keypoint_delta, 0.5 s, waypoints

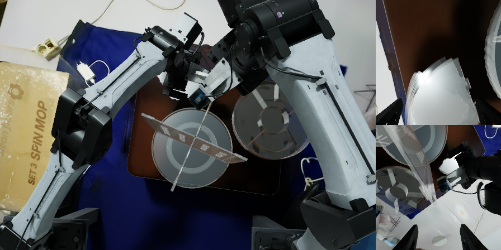R 87 535 199, -8 99 12, -66 -14 74, 55. L 4 787 261, 29 96 -6, -34 5 -94, 95. Camera 835, 0 99 16, 100 0 0

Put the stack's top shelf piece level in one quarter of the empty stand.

R500500500503500497497499503 L500514498497499492500502501
